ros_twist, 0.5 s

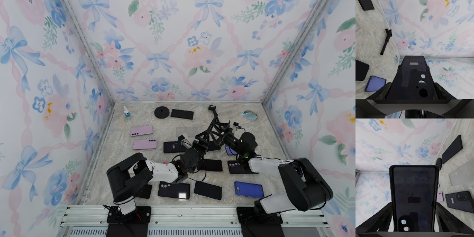R 363 -103 211, 71 71 0, 0 0 -100, 76. L 309 -61 211, 87 -50 -2, 1 -1 100, 76. Camera -117 75 885, 63 0 -78, 0 -100 0

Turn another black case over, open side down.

right_twist: {linear: {x: -0.051, y: -0.051, z: -0.001}, angular: {x: 0.02, y: 0.01, z: -0.01}}
right_gripper: {position: 0.092}
left_twist: {linear: {x: 0.000, y: 0.000, z: -0.002}, angular: {x: 0.04, y: -0.02, z: 0.00}}
left_gripper: {position: 0.036}
